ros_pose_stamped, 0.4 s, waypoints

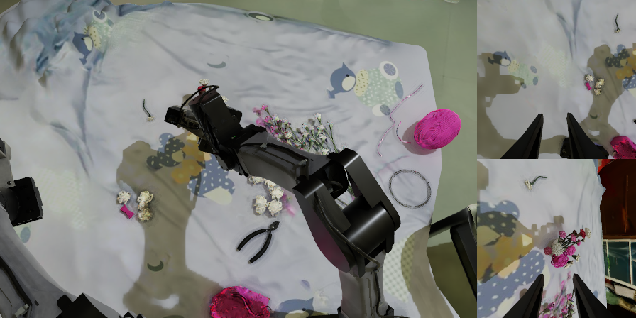R 455 47 84, 70 12 -70, 68 -38 62, 45. L 239 383 202, 34 9 -94, 25 -97 0, 36. Camera -27 33 886, 43 -3 -90, -8 -100 0
right_pose: {position: {x: 0.4546, y: 0.0469, z: 0.0837}, orientation: {x: 0.753, y: 0.532, z: 0.350, w: 0.168}}
right_gripper: {position: 0.0446}
left_pose: {position: {x: 0.2391, y: 0.3833, z: 0.2020}, orientation: {x: -0.976, y: -0.123, z: -0.179, w: 0.021}}
left_gripper: {position: 0.0364}

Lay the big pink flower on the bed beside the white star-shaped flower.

right_pose: {position: {x: 0.4727, y: 0.0491, z: 0.0771}, orientation: {x: 0.765, y: 0.526, z: 0.348, w: 0.129}}
right_gripper: {position: 0.0453}
left_pose: {position: {x: 0.2387, y: 0.3829, z: 0.2024}, orientation: {x: -0.977, y: -0.118, z: -0.175, w: 0.021}}
left_gripper: {position: 0.0368}
